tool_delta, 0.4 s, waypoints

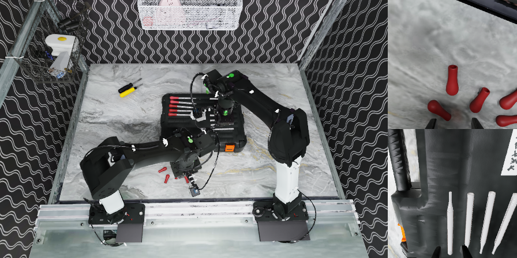R 122 811 474, 1 100 -1, -5 1 100, 17. L -18 883 292, -2 100 0, -94 -2 -35, 27. Camera 944, 1 88 48, 100 -2 0

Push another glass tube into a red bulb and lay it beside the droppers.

R499498511500500500499 L501499511501501503501
